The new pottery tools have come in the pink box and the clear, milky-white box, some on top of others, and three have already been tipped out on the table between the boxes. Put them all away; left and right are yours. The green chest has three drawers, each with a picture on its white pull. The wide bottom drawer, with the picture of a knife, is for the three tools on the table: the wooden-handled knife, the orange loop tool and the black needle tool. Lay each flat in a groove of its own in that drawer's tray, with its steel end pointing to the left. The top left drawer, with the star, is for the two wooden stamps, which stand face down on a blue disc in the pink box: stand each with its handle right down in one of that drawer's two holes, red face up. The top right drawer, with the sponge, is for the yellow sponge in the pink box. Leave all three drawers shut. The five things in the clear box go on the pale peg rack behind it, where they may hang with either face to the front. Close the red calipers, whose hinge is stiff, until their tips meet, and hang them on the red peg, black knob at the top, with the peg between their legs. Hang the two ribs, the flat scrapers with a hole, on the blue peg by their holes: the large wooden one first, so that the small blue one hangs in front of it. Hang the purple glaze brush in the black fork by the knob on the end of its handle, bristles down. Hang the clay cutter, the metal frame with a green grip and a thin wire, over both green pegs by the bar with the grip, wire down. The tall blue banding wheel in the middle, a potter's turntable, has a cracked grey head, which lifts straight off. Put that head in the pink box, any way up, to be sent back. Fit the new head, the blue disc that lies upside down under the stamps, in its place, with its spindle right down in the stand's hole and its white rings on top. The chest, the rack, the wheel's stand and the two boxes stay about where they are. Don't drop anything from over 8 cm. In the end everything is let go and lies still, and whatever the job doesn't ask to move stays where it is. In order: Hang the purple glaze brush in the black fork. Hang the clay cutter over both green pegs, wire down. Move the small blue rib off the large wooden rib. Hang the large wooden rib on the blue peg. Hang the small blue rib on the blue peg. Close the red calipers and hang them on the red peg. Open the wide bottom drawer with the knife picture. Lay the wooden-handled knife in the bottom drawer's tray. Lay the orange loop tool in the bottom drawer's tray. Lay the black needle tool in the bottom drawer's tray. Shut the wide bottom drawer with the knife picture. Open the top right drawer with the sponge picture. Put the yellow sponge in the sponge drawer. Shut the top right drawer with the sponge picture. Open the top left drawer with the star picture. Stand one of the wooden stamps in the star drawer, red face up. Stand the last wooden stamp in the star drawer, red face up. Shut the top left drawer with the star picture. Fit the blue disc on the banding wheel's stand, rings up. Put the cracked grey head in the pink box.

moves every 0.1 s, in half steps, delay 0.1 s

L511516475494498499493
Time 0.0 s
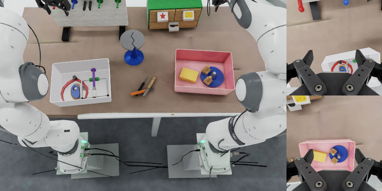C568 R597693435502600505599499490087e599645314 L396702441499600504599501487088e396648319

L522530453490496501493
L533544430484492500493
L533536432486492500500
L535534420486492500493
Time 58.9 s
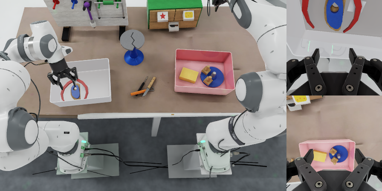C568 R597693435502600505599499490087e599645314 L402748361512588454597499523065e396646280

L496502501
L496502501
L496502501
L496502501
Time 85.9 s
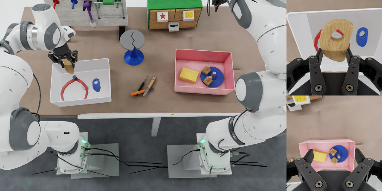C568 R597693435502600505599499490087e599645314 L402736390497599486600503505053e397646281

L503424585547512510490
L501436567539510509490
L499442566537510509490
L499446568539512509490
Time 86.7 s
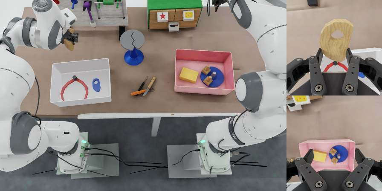C568 R597693435502600505599499490087e599645314 L403722417490596528599512497053e398646280

L489486571533510508490
L486492579535510511490
L484494577533508508490
L483498581535508509490
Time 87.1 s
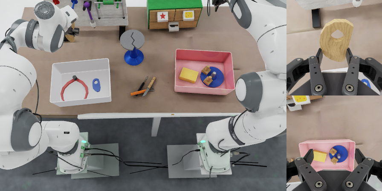C568 R597693435502600505599499490087e599645314 L403720429489589545598516493053e398646283

L485498585535506509490
L486498579533506506490
L488500573527502506490
L490500563522500503490
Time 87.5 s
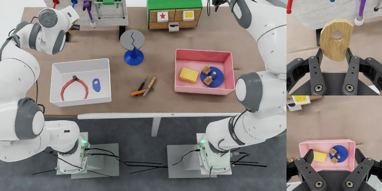C568 R597693435502600505599499490087e599645314 L402722441488579560597522490053e400645290

L491496555518498502490
L490490547514498500490
L490486543510496499490
L491484539508496499490
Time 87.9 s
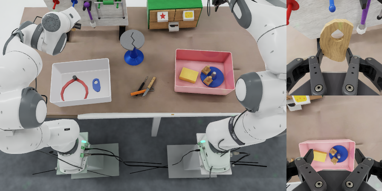C568 R597693435502600505599499490087e599645314 L401724448488575566596524490053e400645297

L491484535506496499490
L492484531506496499490
L492484529504494499490
L492486529504494499490
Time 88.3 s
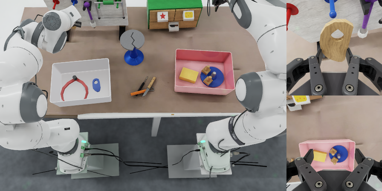C568 R597693435502600505599499490087e599645314 L401725453489574566596525489053e400645302

L492484529504494499490
L491484523504494499490
L491482519504494499490
L490480513504494499490
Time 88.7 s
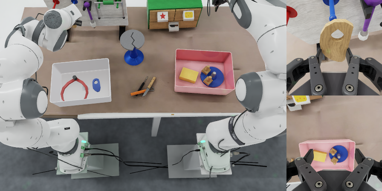C568 R597693435502600505599499490087e599645314 L401726455489574566596524490053e399645304

L491480509504494499490
L491478507504494499490
L491480507504494499490
L491482505
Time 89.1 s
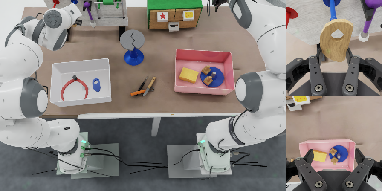C568 R597693435502600505599499490087e599645314 L401725456488574567597524491053e399645305

L494488503
L496494499
hold
hold
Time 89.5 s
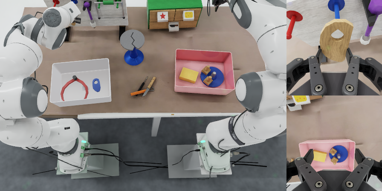C568 R597693435502600505599499490087e599645314 L400723457488573568597524493053e399645305

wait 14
L501500504
L503502508
L502502512
L502504518
